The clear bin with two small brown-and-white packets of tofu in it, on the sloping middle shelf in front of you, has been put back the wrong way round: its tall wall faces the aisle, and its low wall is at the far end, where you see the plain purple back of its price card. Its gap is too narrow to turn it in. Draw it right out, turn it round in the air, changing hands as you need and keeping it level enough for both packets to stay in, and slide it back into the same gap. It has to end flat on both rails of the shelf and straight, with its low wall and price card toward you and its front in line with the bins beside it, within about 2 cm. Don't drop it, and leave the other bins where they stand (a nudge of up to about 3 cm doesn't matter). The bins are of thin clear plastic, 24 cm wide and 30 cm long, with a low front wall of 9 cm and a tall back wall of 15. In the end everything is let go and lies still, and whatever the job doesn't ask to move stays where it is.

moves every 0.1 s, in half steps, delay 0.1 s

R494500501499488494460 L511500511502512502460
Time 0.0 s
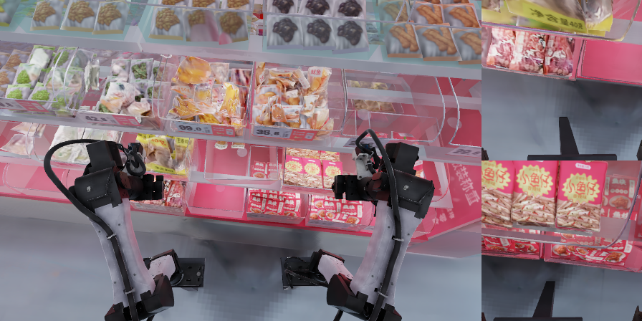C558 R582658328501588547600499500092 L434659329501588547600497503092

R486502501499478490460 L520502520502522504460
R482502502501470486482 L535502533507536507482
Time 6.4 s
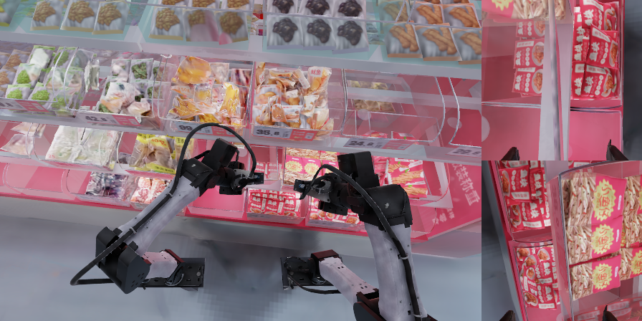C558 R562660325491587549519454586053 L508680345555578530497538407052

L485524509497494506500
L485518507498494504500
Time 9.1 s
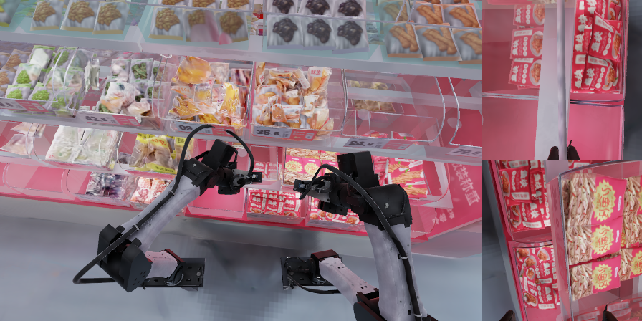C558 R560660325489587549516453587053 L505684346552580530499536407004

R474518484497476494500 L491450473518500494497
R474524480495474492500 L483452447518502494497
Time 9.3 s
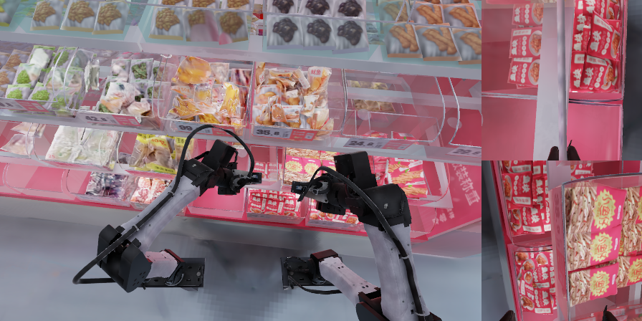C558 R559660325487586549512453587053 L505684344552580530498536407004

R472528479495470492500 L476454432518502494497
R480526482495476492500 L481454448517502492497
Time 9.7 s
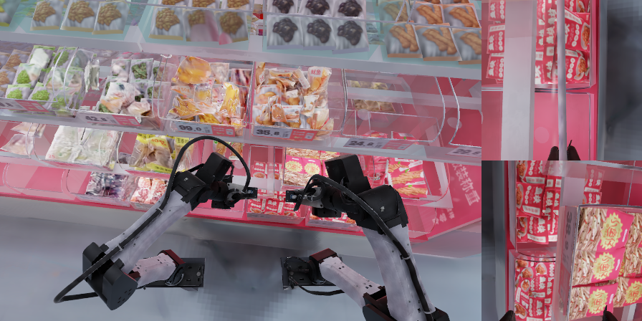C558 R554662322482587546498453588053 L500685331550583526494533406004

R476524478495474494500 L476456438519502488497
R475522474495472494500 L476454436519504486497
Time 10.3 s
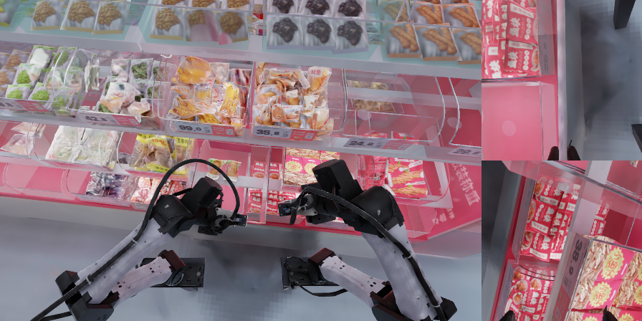C558 R546662318475588541479454586053 L492687310551584518487529405004

R477514468495472494500 L475450450522504482497
R477510466495470494500 L475452452522510482497
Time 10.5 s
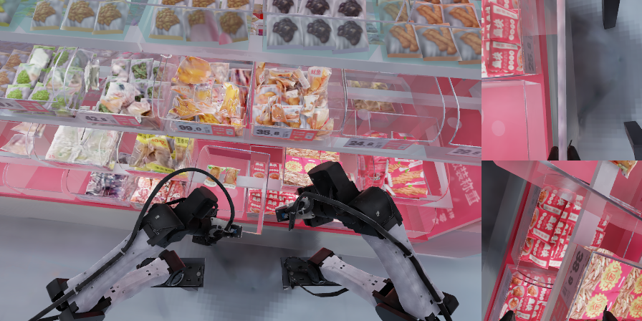C558 R543662316471588538471454584053 L488687301552584515483528405004

R474508462495468494500 L476454454522512482497
R475502464496470496500 L476454458524514482497
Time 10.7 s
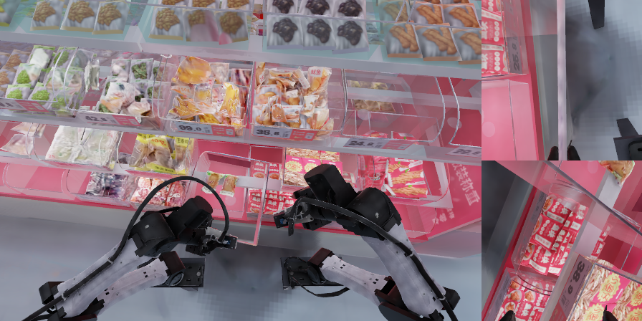C558 R541663313469588536465454582053 L485687296552584513479527406004

R470494459498466498500 L478456456524522482497
R465488451498460500500 L478460456524528482497
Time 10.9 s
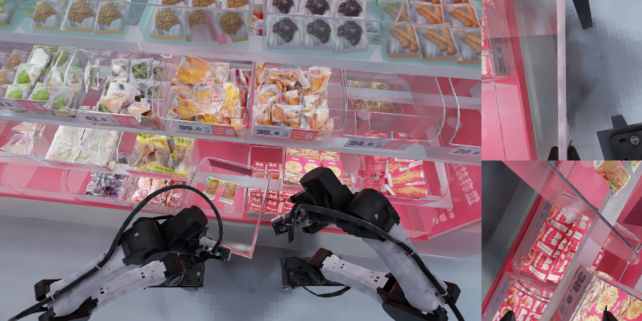C558 R539662311467588533458455579053 L482686289553584508471526408004

R477492464498470500500 L489460485524518482497
R478490460500468500500 L495462492524518482497
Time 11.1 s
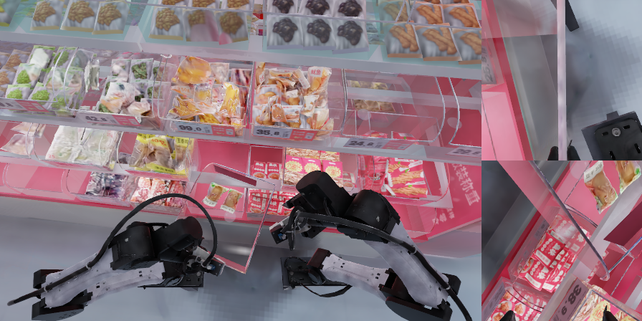C558 R536661308463588531451454574053 L479686283554584502461527412004

R471488448498460502500 L497464492526524481497
R470484435498452502500 L495466484527534483496
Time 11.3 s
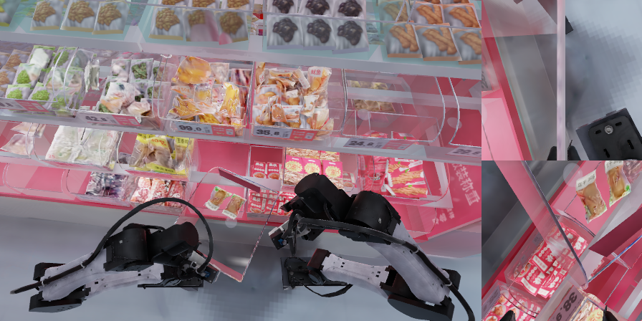C558 R533659303459587526442453567053 L477687279552586497451527417004

R475484430498452504500 L501464486522536482496
R481490427498450504500 L507464491522534482496
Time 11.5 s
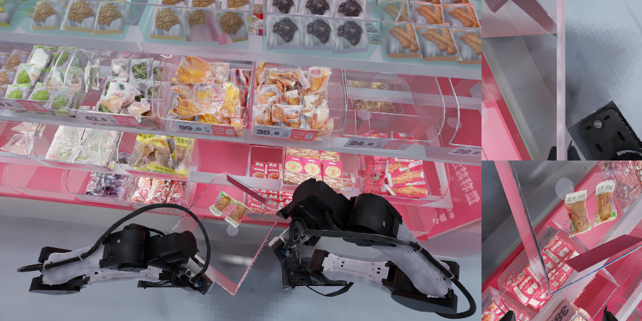C558 R530658298454587521434451558053 L475688276549587492442526423004

R489496427498450502500 L509462489522536482496
R499504426498450500500 L513460487520542480496
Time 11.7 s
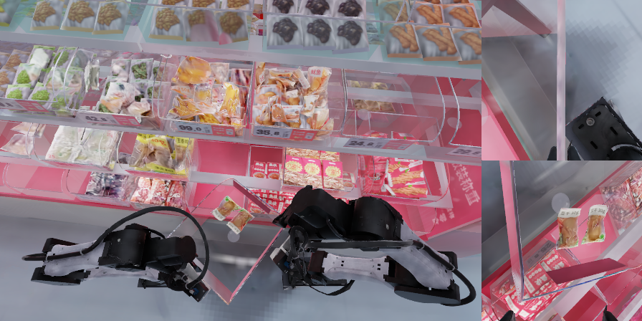C558 R529657294452586516429451551053 L473689273546588488434526430004

R509512427498448498500 L519458486516540478496
R520526430497450494500 L517460484512540481496
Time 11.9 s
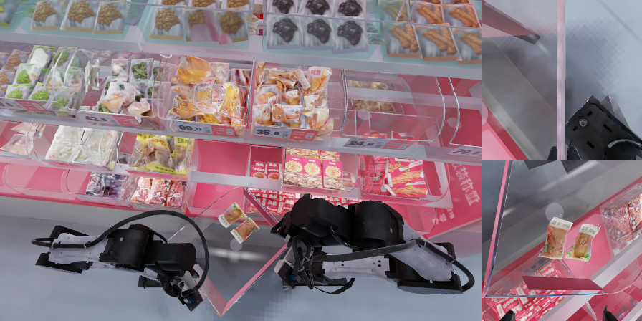C558 R528657289449586510424450541053 L472689271543589484426524438004

R528544431497448490500 L516460476508544481496
R536564436499450484500 L515458466504550480496
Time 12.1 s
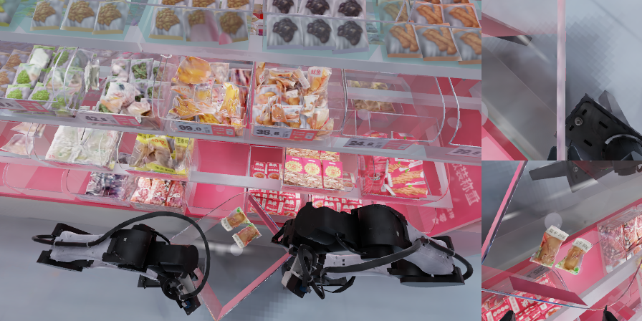C558 R530660282449586502417451527053 L471691268535591479417520448004

R541572440498450480500 L517456462500552480496
R543580450498454478500 L516456460498550478496
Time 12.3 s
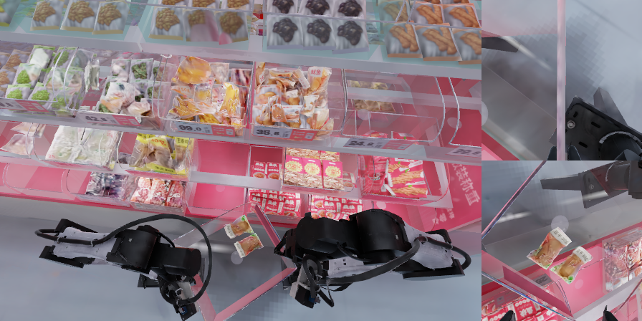C558 R532663279452588498414453519053 L470691266531592475412518456004

R546584456498456474500 L518456460494548478496
R537564468498468480500 L523454470494536474496
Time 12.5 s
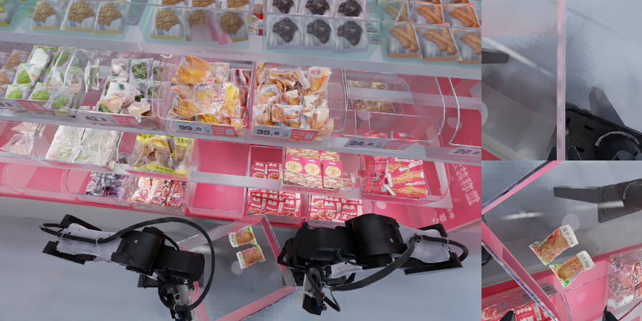C558 R535669276458590494410458509053 L469692263524592470407514467004

R536568473498470476500 L524454474493530472496
R538580476499472472500 L523456472493530472496
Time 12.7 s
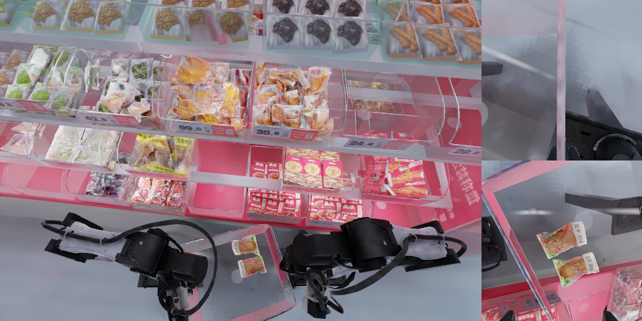C558 R537675274464593491407464501053 L468692261520592467404512475004

R536576481499474472500 L524456476493526472496
R531580485501478470500 L526456481493518472496
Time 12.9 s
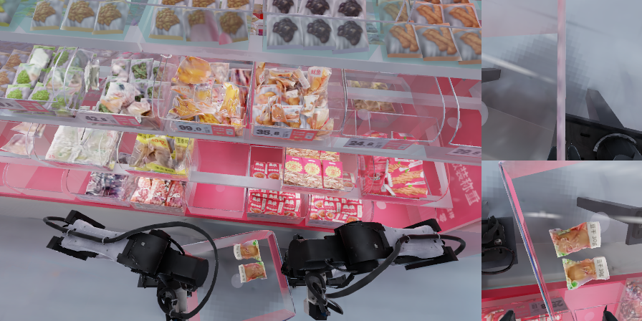C558 R540680274472595490404471496053 L467692259516593466402510480004

R527582487501480470500 L529454487493512471496
R523582490501482470500 L531454491493508471496
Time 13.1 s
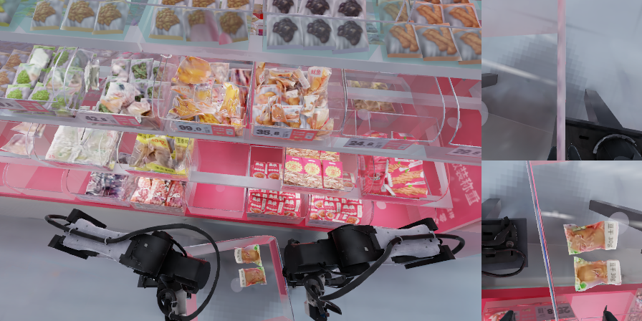C558 R541685273477597491403476493053 L467692259515593466402510482004

R517560490500486476500 L531454491493506469496
R513552493500488478500 L529452491493506469496
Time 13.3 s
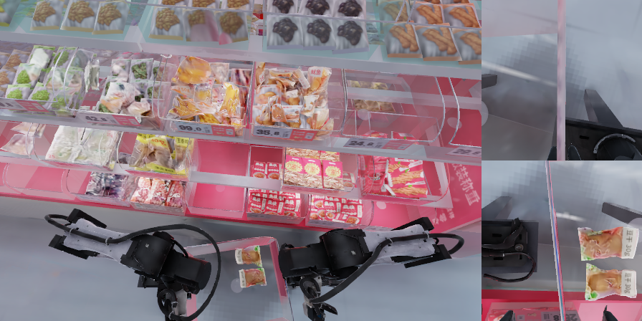C558 R541690273484598491402483490053 L468692259516592465402511483004

R511550493500490482500 L527456491493504472496
R514552495500492480500 L522464494494502478496
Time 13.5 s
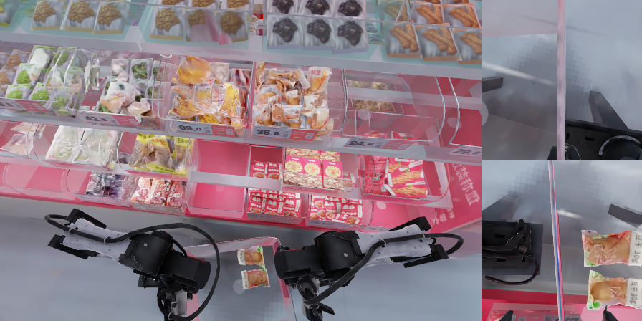C558 R541693273487599492402486488053 L470688258523590463403518484004

R516546497500492482500 L512482497497502488496
R514540499499494484500 L502496500
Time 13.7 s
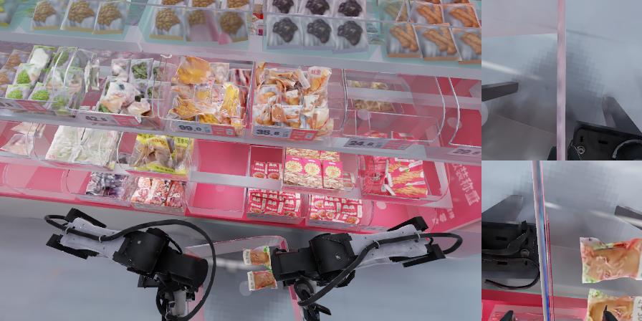C558 R541695273490599492401489487053 L471687258526589462404521485004

R514536499499494486500
R514534499499494486500
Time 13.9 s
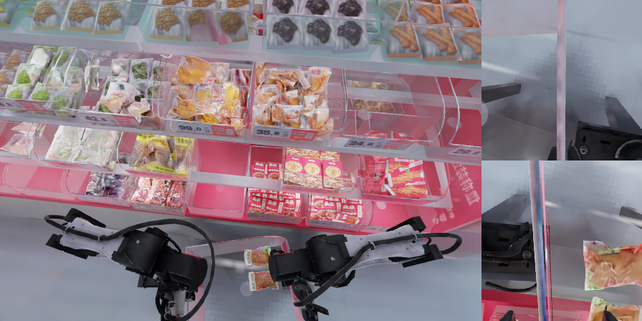C558 R541696273492599493401491486053 L471687258526589462404521485004

R514534499499496486500
R514534499499496486500
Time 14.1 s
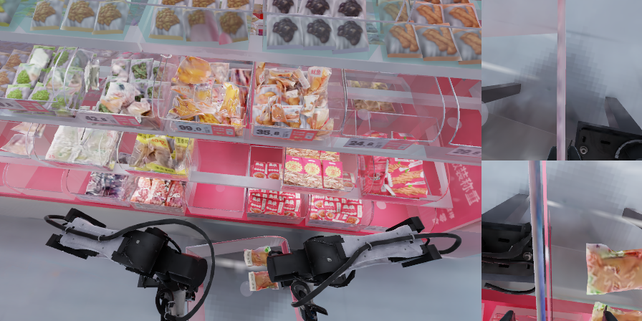C558 R541698273493600493401492485053 L471687258526589462404521485004

R514530499499496488500
R516524499499496490500
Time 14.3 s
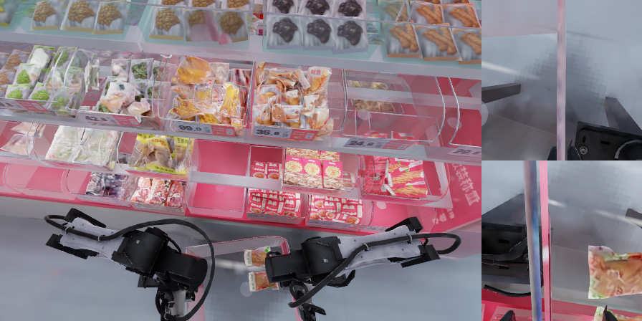C558 R541699273495600493401494485053 L471687258526589462403521485004

R516518499499498492500
R514518501499498492500
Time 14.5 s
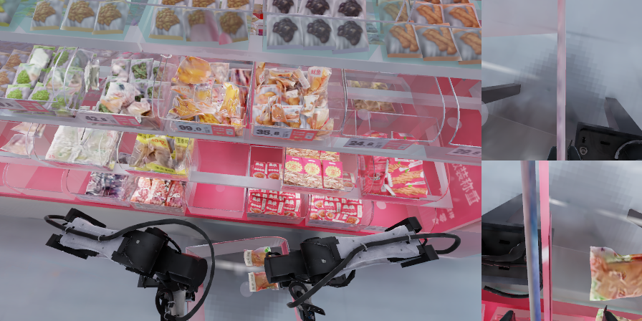C558 R541699273495600493401494485053 L471687258526589462403521485004

R514518501499498492500
R514516501499498492500
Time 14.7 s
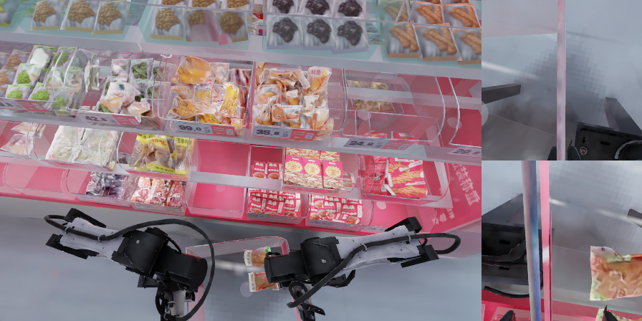C558 R542700273497600493401496485053 L471687258526589462403521485004

R512512499497498494500
R508506497
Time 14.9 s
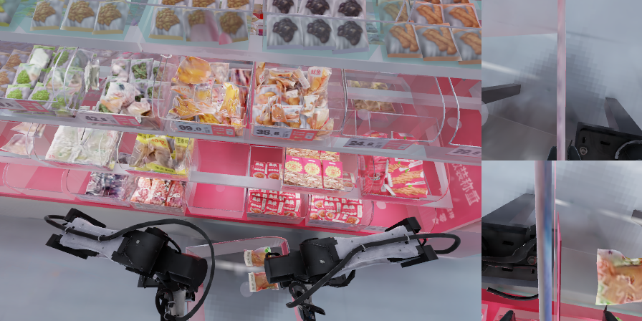C558 R542701273498600493401497484053 L471687258526589462403521485004

R506504497
R504502498
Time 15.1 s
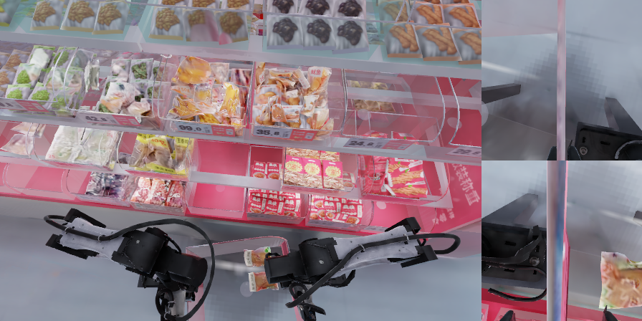C558 R543701273498600493401497483053 L471687258526589462403521485004

R502500498
hold
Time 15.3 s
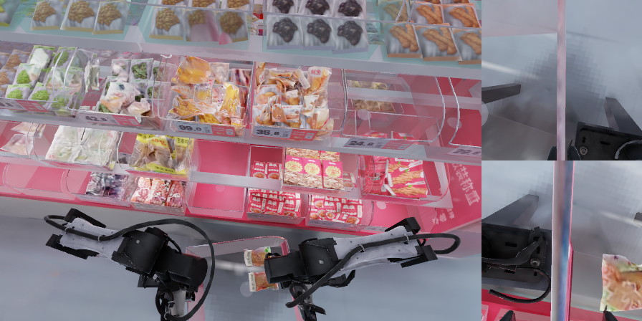C558 R543702273499600492401497483053 L471687258526589462403521485004

hold
hold
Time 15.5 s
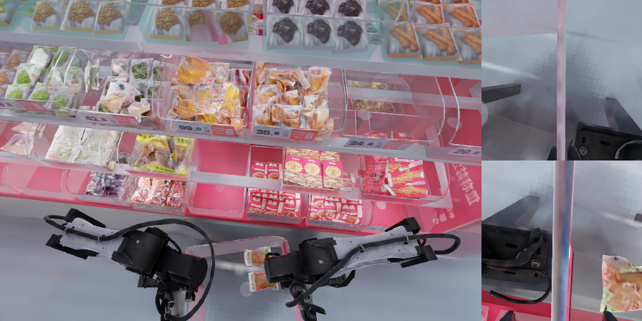C558 R543702273499600492401497483053 L471687258526589462403521485004

R500500500500502500460
R500500500500500500460
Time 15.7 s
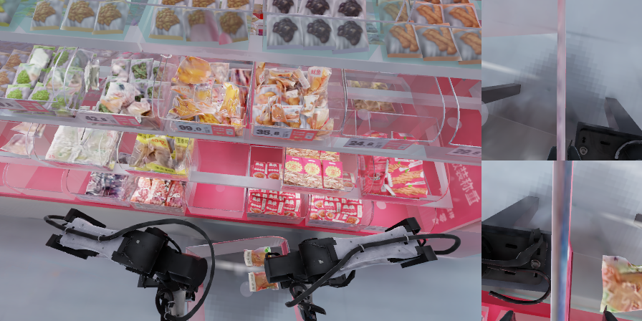C558 R543702273499600492401497484022 L471687258526589462403521485004

R500500500500500500470
R500500500500500500486
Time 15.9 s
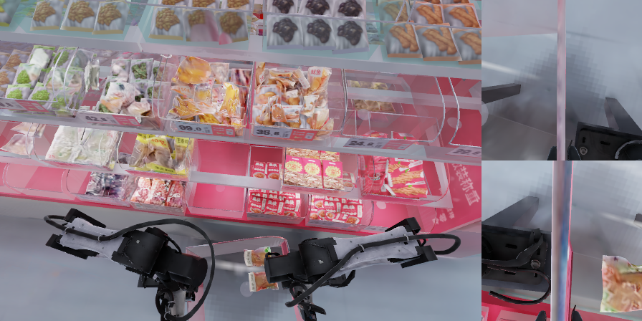C558 R543702273499600492401498485004 L471687258526589462404521485004

hold
hold
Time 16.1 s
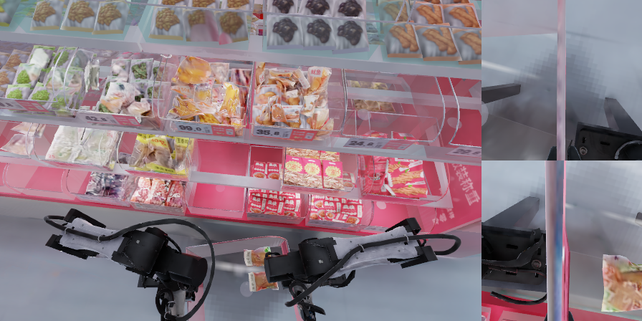C558 R543702273499600492401498485004 L471687258526589462404521485004

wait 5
L500498500502500500540
L498498500502500500540
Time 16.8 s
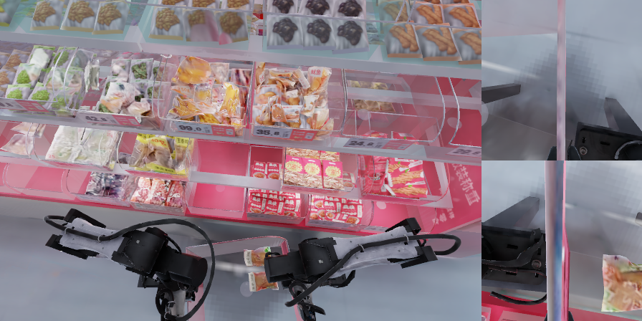C558 R543702273500600492401499485004 L473685257530587461405526485020

R496494500 L484476501496498498532
R482484498499504512497 L470468499492496503509
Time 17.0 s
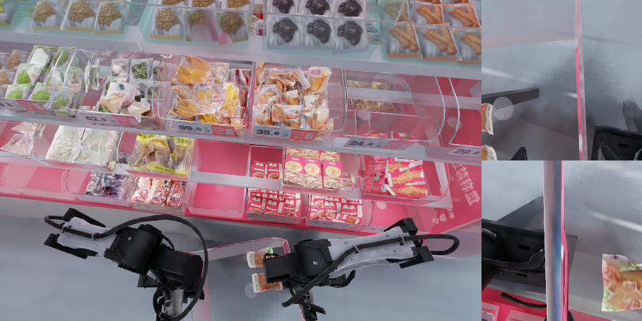C558 R546704273507600493402505482005 L473679258538584460407536487049

R478482498499504514496 L466464497490496503500
R480482498499506514496 L463462495486494505500
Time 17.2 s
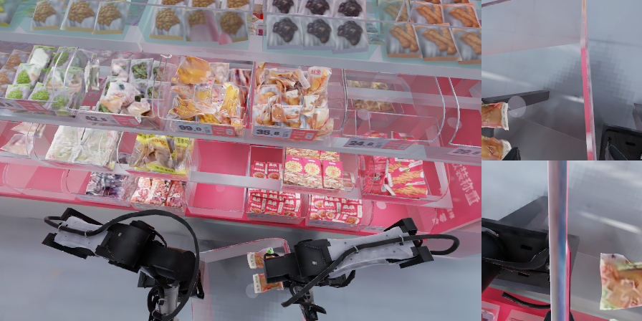C558 R545704273506600493402505482005 L472674258543580458410542487051

R482482498499506512496 L461462496485492509500
R490482503501516510496 L467460495485488511500
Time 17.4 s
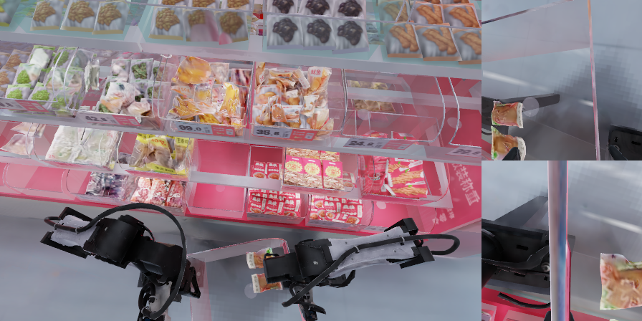C558 R545703273504600493402502483005 L471668258547577456412546487051

R497484506503526508496 L476466496483484514500
R501486512505536508496 L484482500484478520500
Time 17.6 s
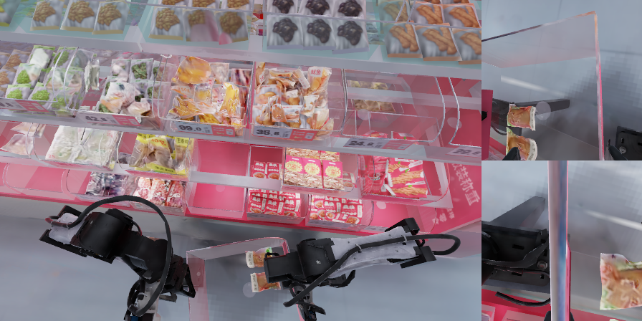C558 R544702273500600492401500487005 L469661257551572453415551486051

R501486516505546506496 L492494505488472523500
R500486520507550505496 L501502506488472527500
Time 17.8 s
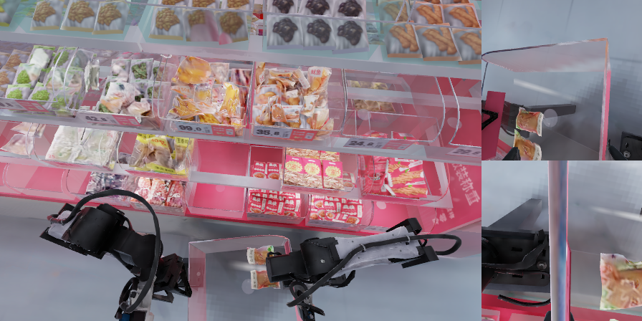C558 R544701273498600492400498496005 L469657258555568452418553481051

R496484520507554507496 L507508507491470529500
R490484525511556509496 L511518507491470533500
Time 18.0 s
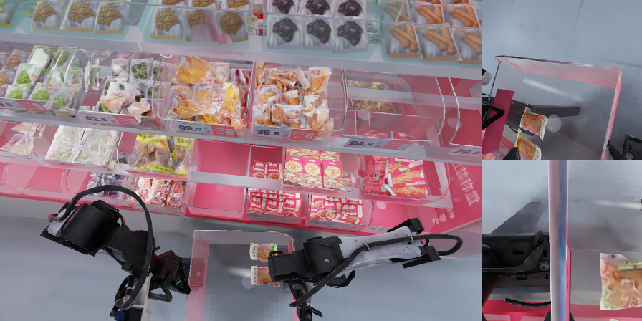C558 R544701273496600492400496508005 L469653258558566452419554476051

R487484527513558509496 L515524507493470533500
R483486530515556509496 L513528507493474533500
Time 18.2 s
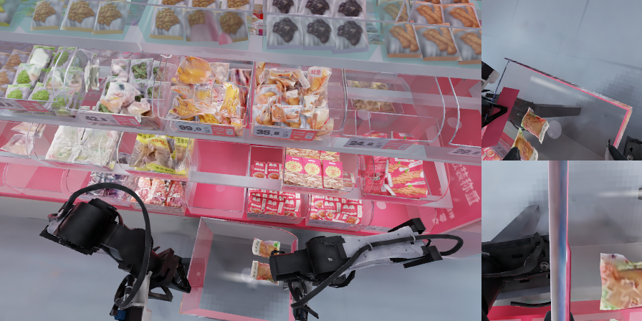C558 R544700273493599493402495522005 L470652259560565453420553473051

R481488532515550509496 L511532507493476533500
R479488532517542508496 L509534505495478533500
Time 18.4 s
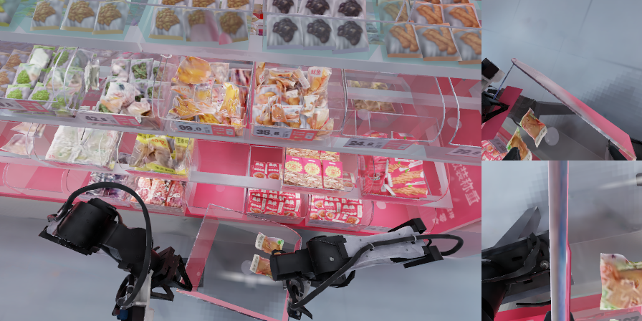C558 R543699274492599494406494535005 L471651260562565456422553468051

R475490532517536508496 L502536498493486533500
R473490533517536508496 L497538492493492531500
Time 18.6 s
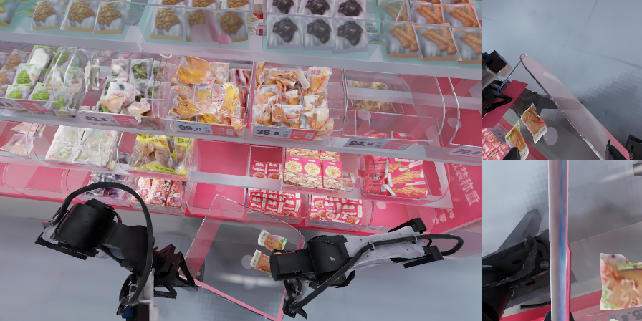C558 R541698274489599495411493544005 L472651261563565458422553465051

R473492535519536506496 L495540492493494531500
R479494536518530504496 L495540492493494531500
